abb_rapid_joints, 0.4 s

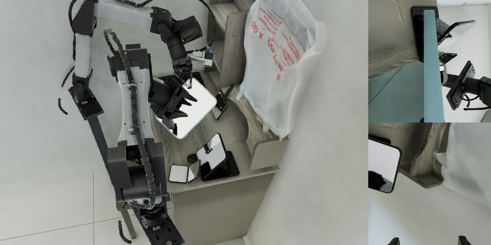R joints 65 69 79 -90 49 -28, 194 -195 292, 73 -22 -64, 67 8 74, 46. L joints -33 108 92 -48 44 -19, 305 -28 194, -11 -76 -65, -37 -57 73, 9. Camera -105 -642 832, 36 56 -75, 84 -54 0
T_ROB_R: MoveAbsJ [65.4,68.6,78.5,-90.3,49.5,-28.3], vmax, fine, tool0;
T_ROB_R: g_MoveTo 46.4;
T_ROB_L: MoveAbsJ [-33.2,107.6,92.1,-47.9,43.8,-19.0], vmax, fine, tool0;
T_ROB_L: g_MoveTo 9.0;

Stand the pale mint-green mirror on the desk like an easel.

T_ROB_R: MoveAbsJ [45.6,68.5,81.1,-85.4,37.7,-37.2], vmax, fine, tool0;
T_ROB_R: g_MoveTo 47.0;
T_ROB_L: MoveAbsJ [-33.1,108.8,91.4,-44.1,54.1,-3.5], vmax, fine, tool0;
T_ROB_L: g_MoveTo 0.0;
